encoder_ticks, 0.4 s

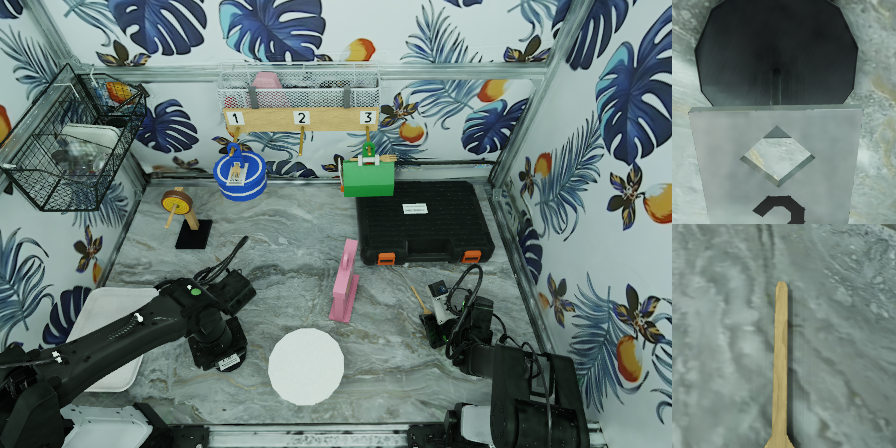R joints -11 78 12 20 -22 -23, 286 -296 14, 70 27 -66, 36 -93 1, 41. L joints -33 77 52 -65 1 -67, 160 175 90, -1 -1 -100, 48 -88 0, 42. Camera -127 -58 898, 63 0 -78, -1 -100 0
1923,2933,2186,2280,1793,1783,41,1676,2921,2638,1312,2061,1289,42

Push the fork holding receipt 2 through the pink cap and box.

1923,2939,2185,2280,1793,1783,32,1676,2921,2638,1312,2060,1290,30
